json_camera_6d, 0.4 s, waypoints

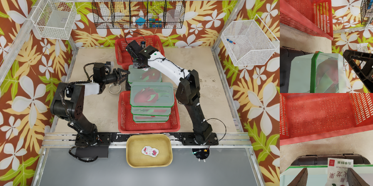R 15 -186 920, 3 -11 99, 100 4 -2, 58. L -79 -114 918, 85 -26 46, 31 -46 -83, 44. Camera 887, -1 -49 -87
{"right": {"position": [0.015, -0.186, 0.920], "rotation": [0.036, -0.993, -0.114, 0.999, 0.039, -0.022], "gripper": 0.058}, "left": {"position": [-0.079, -0.114, 0.918], "rotation": [-0.427, -0.850, 0.308, 0.314, -0.459, -0.831], "gripper": 0.044}}

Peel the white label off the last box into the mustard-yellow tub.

{"right": {"position": [0.032, -0.208, 0.928], "rotation": [0.085, -0.979, -0.186, 0.993, 0.099, -0.070], "gripper": 0.058}, "left": {"position": [-0.080, -0.112, 0.922], "rotation": [-0.448, -0.835, 0.318, 0.332, -0.486, -0.809], "gripper": 0.040}}
